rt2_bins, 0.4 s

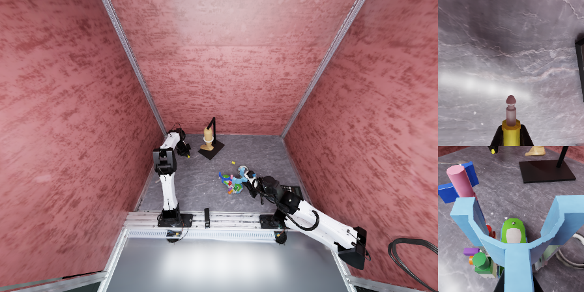R 177 -106 178, 58 64 -51, 75 -66 2, 14. L 441 297 69, 0 -23 -97, 43 -88 21, 14. Camera -130 52 873, 64 0 -77, 1 -100 1

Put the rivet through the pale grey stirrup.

0 129 128 128 128 128 128 255 103 102 136 98 146 129 255
